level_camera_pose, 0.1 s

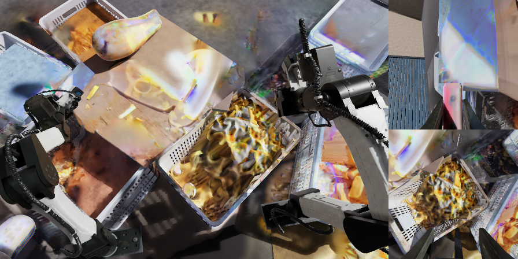R 236 596 334, -9 89 45, 98 1 19, 54. L -554 779 467, -41 42 81, 42 88 -24, 24. Camera 1227, -3 92 39, 100 3 0
R559649333491589545598501519054 L362695367459542581542588476024

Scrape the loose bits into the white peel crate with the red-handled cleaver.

R559649333491589545598501519055 L361699366457540581542588478000
